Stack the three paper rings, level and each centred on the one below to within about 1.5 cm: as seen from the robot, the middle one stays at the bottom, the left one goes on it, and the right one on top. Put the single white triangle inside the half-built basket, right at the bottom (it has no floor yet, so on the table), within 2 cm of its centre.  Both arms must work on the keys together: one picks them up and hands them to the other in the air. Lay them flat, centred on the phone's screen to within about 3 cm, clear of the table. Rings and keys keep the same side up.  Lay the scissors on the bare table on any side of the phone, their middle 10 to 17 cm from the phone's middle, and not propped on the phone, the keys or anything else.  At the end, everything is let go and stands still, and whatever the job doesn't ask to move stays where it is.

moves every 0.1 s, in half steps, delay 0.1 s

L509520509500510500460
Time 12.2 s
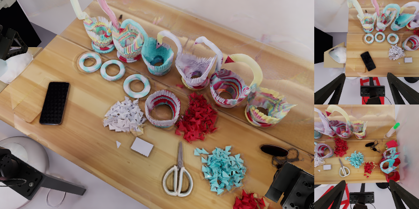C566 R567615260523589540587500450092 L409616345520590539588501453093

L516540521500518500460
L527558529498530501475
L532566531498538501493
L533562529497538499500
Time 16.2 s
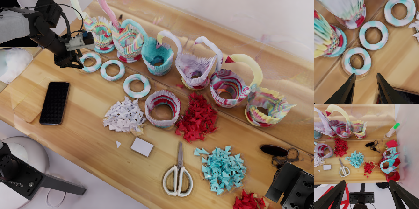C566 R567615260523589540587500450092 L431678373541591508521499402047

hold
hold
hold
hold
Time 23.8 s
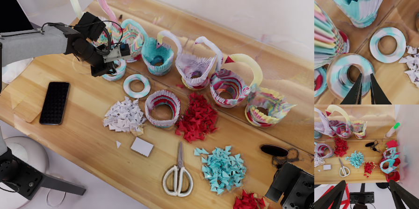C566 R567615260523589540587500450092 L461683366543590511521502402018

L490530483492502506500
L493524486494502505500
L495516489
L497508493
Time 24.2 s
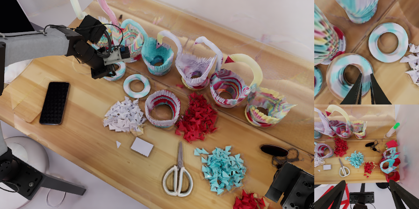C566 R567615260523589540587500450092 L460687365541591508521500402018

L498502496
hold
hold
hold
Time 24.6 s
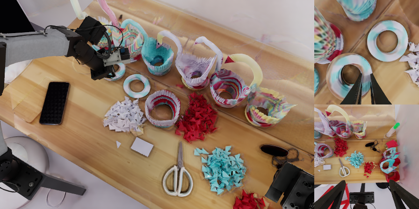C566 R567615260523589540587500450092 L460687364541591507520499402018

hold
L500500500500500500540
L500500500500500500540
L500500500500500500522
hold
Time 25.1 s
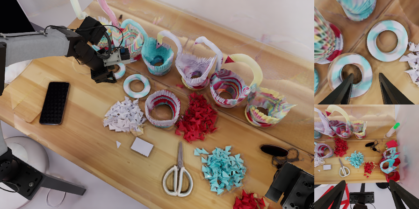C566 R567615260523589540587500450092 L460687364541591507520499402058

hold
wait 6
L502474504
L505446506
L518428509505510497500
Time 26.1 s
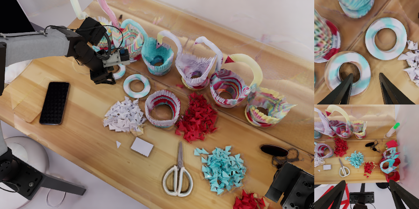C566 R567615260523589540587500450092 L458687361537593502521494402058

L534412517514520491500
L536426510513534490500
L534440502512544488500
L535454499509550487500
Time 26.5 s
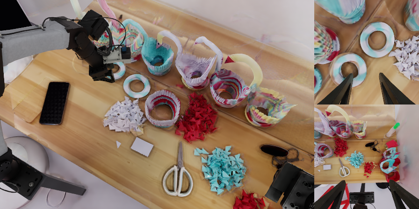C566 R567615260523589540587500450092 L460680361537593500511495401058

L536468492507554488500
L538478487506556489500
L539480484506556489500
L542478485507556488500
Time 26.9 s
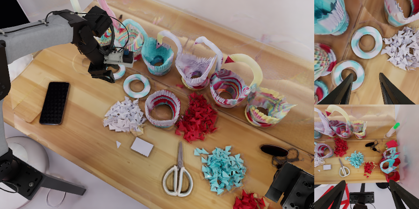C566 R567615260523589540587500450092 L463678358535593488482495402058

L543478484507556486500
L541480483505554487500
L538482487505552487500
L531484495505538487500
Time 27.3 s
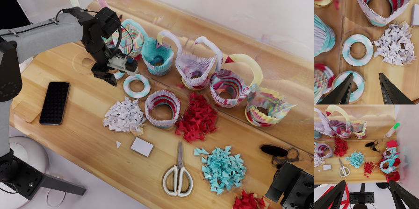C566 R567615260523589540587500450092 L467678354532592478456494410058

L530486497505538487500
L527486496503540488500
L526486499503534488500
L524492500505526487500
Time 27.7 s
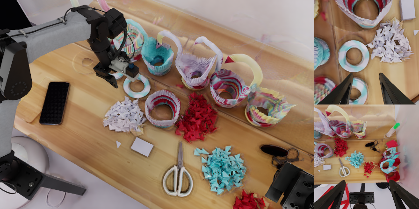C566 R567615260523589540587500450092 L469678352528592473440495420058

L521494501503520488500
L521498501501516488500
L521496501502512490500
L519492502500508491500
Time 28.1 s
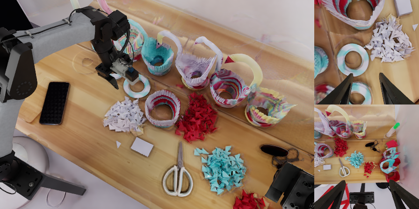C566 R567615260523589540587500450092 L470680351527592471433496426058

L517486503500504491500
L516484506500502491500
L514484507500500491500
L514484507500500491500
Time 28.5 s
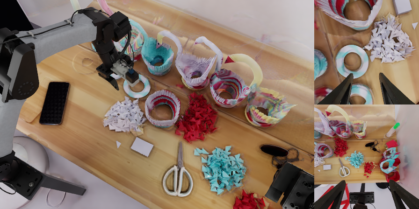C566 R567615260523589540587500450092 L470680351527592470431497427058

L511488504501500493500
L508492503
L504494503
L504496503
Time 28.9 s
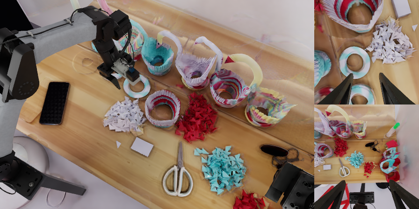C566 R567615260523589540587500450092 L472679351530591470431499428058

hold
hold
L500506496500500500495
L502514490500500500495
L502526481500500500494
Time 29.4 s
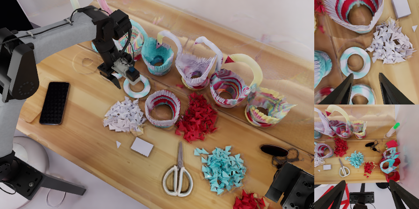C566 R567615260523589540587500450092 L472679352531591471431500428054

L499536470497498504494
L496528469495498504494
L498518477
L499514485
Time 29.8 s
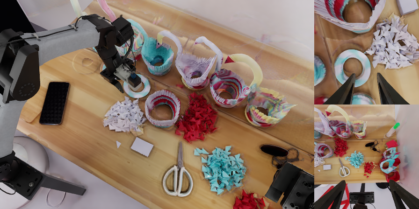C566 R567615260523589540587500450092 L473685349530591470430500429048

L498516486
L498516486
L497512484
L496516486497496504500
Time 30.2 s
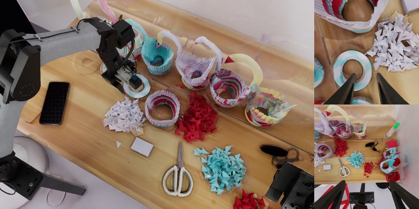C566 R567615260523589540587500450092 L474687349531591471430501428048

L497520488495496504500
L497522488495496504500
L495522489495498504500
L494522487494498505500
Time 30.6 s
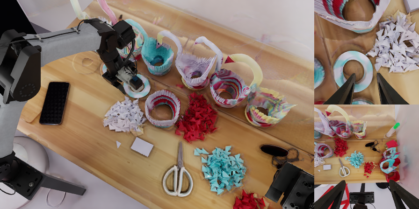C566 R567615260523589540587500450092 L475687350532591472430502428048

L493522486494498507500
L494520487494498507500
L494518487495498504500
L493516490495496504500
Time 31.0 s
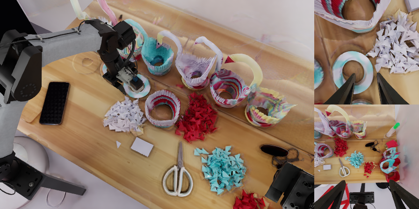C566 R567615260523589540587500450092 L475688349531591471430501428048

L493514490495496504500
L494512492495498504500
L497508495
L498506496
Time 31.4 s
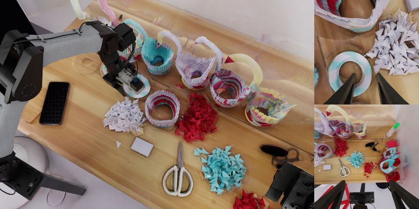C566 R567615260523589540587500450092 L474689348530591470431499428048

hold
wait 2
L497500499500500500495
L497500499500500500495
L498500501500500500494
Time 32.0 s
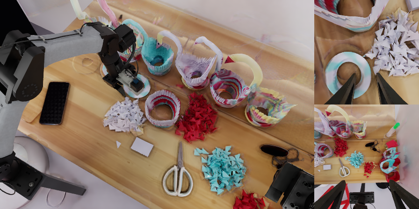C566 R567615260523589540587500450092 L474690348529591469431498427044

L501498502502500499494
L501498502502500499494
L501498502502500499494
L501498502502500499494
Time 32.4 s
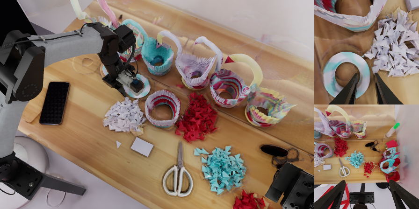C566 R567615260523589540587500450092 L473691348529591469431498427035

L501498502502500499494
L501498502502500499494
L501496502502500499494
L501496502502500499494
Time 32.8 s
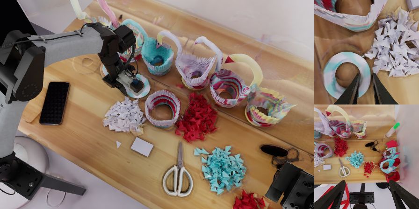C566 R567615260523589540587500450092 L474691348530591470431498427027

L500496500500500500494
L500496500500500500494
L500496500500500500494
L501496502502500499494
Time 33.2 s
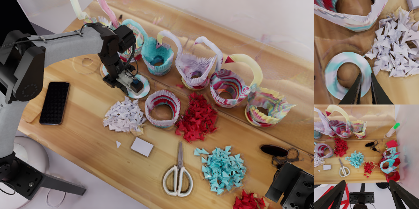C566 R567615260523589540587500450092 L474691348530591470431499427020

L500496500500500500494
L500496500500500500494
L501496502502500499495
L501496502502500499495
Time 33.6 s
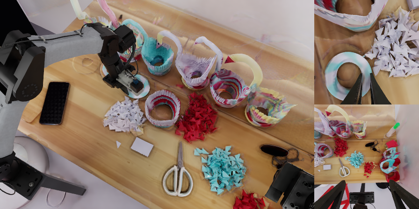C566 R567615260523589540587500450092 L474691348530591470431499427017

L500496500500500500507
hold
hold
L501496502
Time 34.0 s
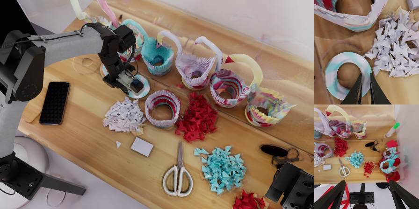C566 R567615260523589540587500450092 L474691348530591470431499427017

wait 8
L502482504
L503464505
L506438508
L515416517506500495500
L505410529508494494500
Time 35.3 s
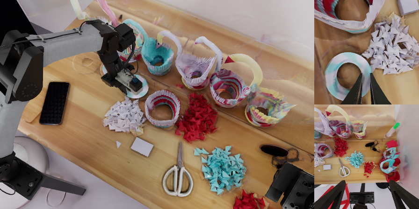C566 R567615260523589540587500450092 L473685347527590467431494428017

L494414538508488494500
L467444548506478495500
L446472563505468497500
L439490557502468499500
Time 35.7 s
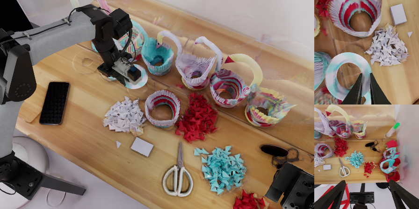C566 R567615260523589540587500450092 L470674352532591473437499422017

L433504551499468503500
L435508546499468503500
L440506541499470503500
L448516535498476501500
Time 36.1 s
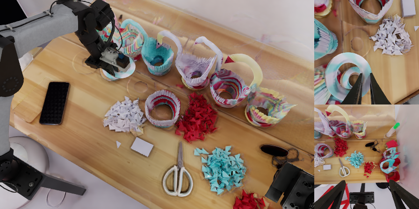C566 R567615260523589540587500450092 L460675360536591478451499413017

L462524527500482500500
L471532518498486501500
L476530511496488502500
L481520511498492501500
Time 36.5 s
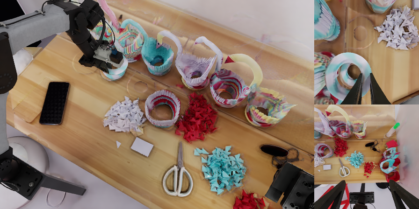C566 R567615260523589540587500450092 L456678363538591481457499410017

L486520507498494501500
L489522505
L490526502
L490526502
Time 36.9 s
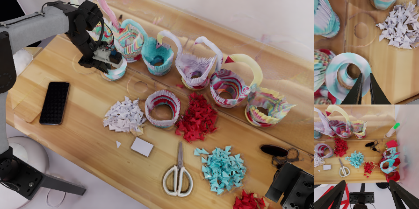C566 R567615260523589540587500450092 L455680364538591482458500409017

L490530502
L490528502
L490524502
L490520502
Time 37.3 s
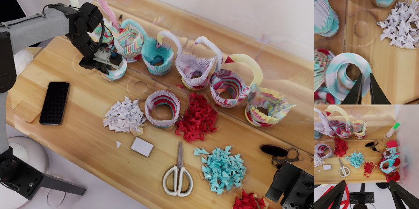C566 R567615260523589540587500450092 L455681364539591483458501409017

L490520502
L490520502
L490520502
L489520501
L493518499
L495516498
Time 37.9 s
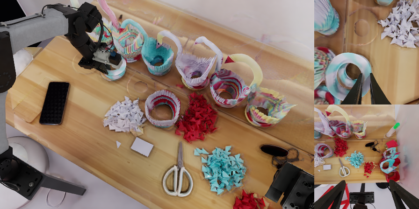C566 R567615260523589540587500450092 L455682364539591483459500409017

L499514498
L499512498
L500506500
hold
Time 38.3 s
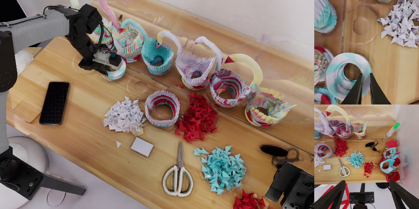C566 R567615260523589540587500450092 L454684364538591482460499408017

hold
hold
L500500500500500500540
L500500500500500500540
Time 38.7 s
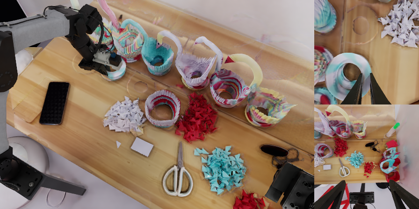C566 R567615260523589540587500450092 L454684364538591482460499408036

L500498500500500500523
hold
hold
hold
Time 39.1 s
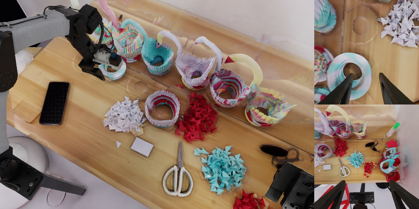C566 R567615260523589540587500450092 L454684364538591482460499408058

hold
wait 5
R504510505497490499462 L502472504
R510520511495482498462 L505444506
R513530518492472497483 L498422501
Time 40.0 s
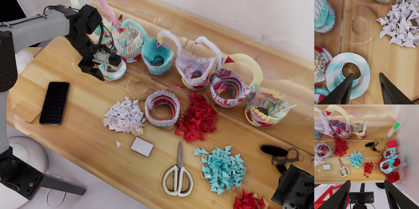C566 R567615260523589540588499453055 L453682363537591479460495409058

R515538522490466498500 L490412493509500496500
R512540521490462498500 L480408476509500496500
R514544525490456498500 L472398469513500494500
R515550528489450496500 L464406457511500495500
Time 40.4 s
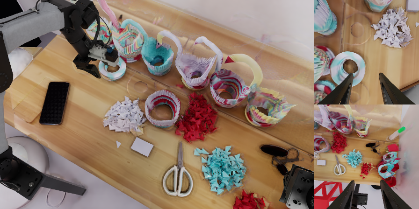C566 R570621263518591538594495468055 L451672360537591480460496408058

R519554531488446497500 L471438467507502497500
R516556530488444497500 L485464483505502497500
R518554529488442497500 L494480492505504497500
R516552530489442496500 L496484491505504497500
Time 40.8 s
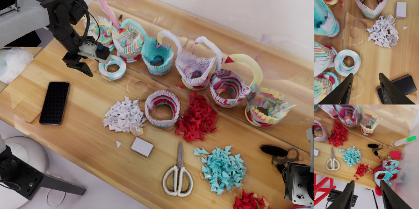C566 R574629268510593535599492493055 L448666357538591481461497408058

R519552531489442496500 L497482493505504497500
R520548533490442493500 L497480495505504497500
R522546534490440493500 L499480498507504497500
R523540535492440493500 L499484498505502497500
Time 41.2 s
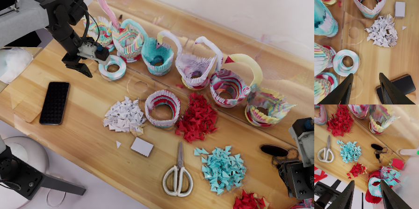C566 R576638271502596529598493517055 L448665356538591481461497408058

R525536539494440492500 L499492498
R524534537496440491500
R526534536494442492500
R526536536493442490500
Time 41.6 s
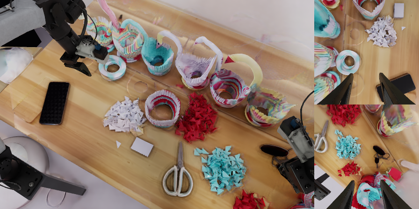C566 R580646275496597523590493543055 L448663356539591483460500408058

R524540537491440491500
R521542536491440491500
R523542535489440492500
R522542534489440492500
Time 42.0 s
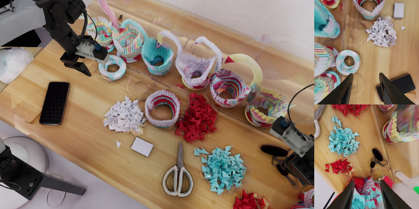C566 R586655281494599516572494569055 L448663356539591483460500408058

R524542533489440492500
R523542531489440492500
R523544531489442490500
R522546532487442491500
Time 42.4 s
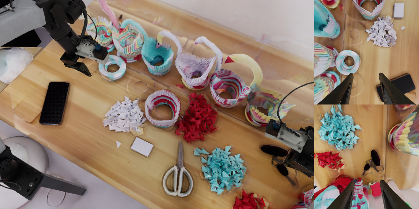C566 R590662286494599508550496586055 L448663356539591483460500408058

R522550534488448493500
R523548531491456495500
R521544526492466497500
R513526518494476496500
